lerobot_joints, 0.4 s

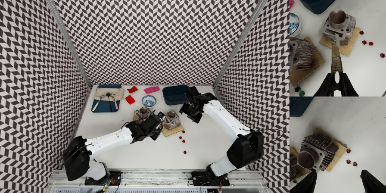R joints 19 91 82 -68 3 54, 314 -204 171, 22 2 -98, -57 -81 -14, 74. L joints -56 83 59 -27 -9 -11, 240 -4 153, 47 -43 -77, -67 -74 0, 23. Camera -115 61 899, 63 1 -78, 0 -100 -1
{"right_j1.pos": 19.0, "right_j2.pos": 90.6, "right_j3.pos": 81.9, "right_j4.pos": -67.9, "right_j5.pos": 3.3, "right_j6.pos": 54.4, "right_grip.pos": 81, "left_j1.pos": -56.2, "left_j2.pos": 83.1, "left_j3.pos": 59.5, "left_j4.pos": -27.0, "left_j5.pos": -9.5, "left_j6.pos": -10.6, "left_grip.pos": 25}

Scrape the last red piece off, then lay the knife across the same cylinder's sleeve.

{"right_j1.pos": 9.2, "right_j2.pos": 67.7, "right_j3.pos": 56.7, "right_j4.pos": -46.2, "right_j5.pos": 4.7, "right_j6.pos": 10.7, "right_grip.pos": 82, "left_j1.pos": -56.2, "left_j2.pos": 83.1, "left_j3.pos": 59.3, "left_j4.pos": -27.3, "left_j5.pos": -9.8, "left_j6.pos": -10.8, "left_grip.pos": 9}
